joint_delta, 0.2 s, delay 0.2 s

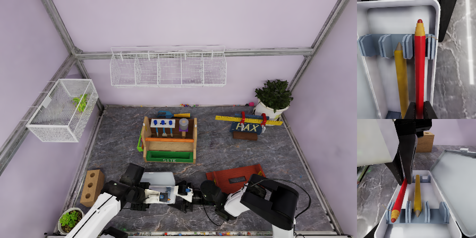R joints 57 114 32 65 -25 -9, 182 102 59, 13 96 -25, 99 -12 7, 67. L joints -19 58 34 -49 16 75, 170 192 63, 15 -36 -92, -98 8 -19, 7. Camera -60 60 872, 64 1 -77, 0 -100 -2

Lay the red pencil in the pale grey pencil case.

R500500500500500500483 L496508496516489494493
